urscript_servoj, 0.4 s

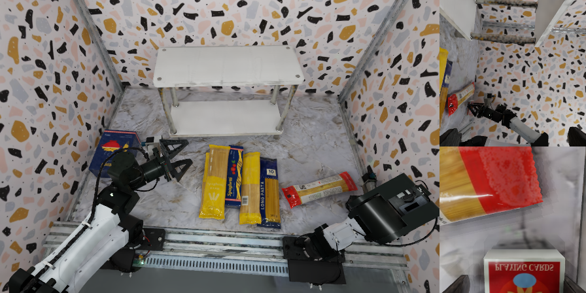R joints -63 86 40 -36 -18 -61, 159 -497 18, 34 3 -94, 0 -100 -4, 76. L joints -20 32 17 12 34 -94, 212 127 250, 58 -81 -3, 10 4 99, 94. Camera -158 9 848, 56 2 -83, 5 -100 1
servoj([-1.0957, 1.5035, 0.6932, -0.6281, -0.3148, -1.0696]) # right
rq_move(52) # right
servoj([-0.3455, 0.5518, 0.2899, 0.2146, 0.6010, -1.6395]) # left
rq_move(2) # left

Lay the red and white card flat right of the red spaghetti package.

servoj([-1.0509, 1.2883, 0.8903, -0.9897, -0.2897, -1.0253]) # right
rq_move(51) # right
rq_move(1) # left
